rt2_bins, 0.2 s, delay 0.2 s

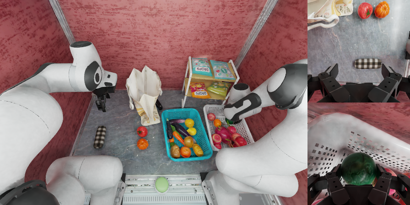R 395 -502 67, -2 -27 -96, -94 -33 11, 63. L 333 309 318, 1 -1 -100, -100 -2 -1, 85. Camera -115 71 870, 64 -2 -77, -1 -100 1

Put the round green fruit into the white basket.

0 128 128 125 128 128 128 186 128 128 128 128 128 128 0
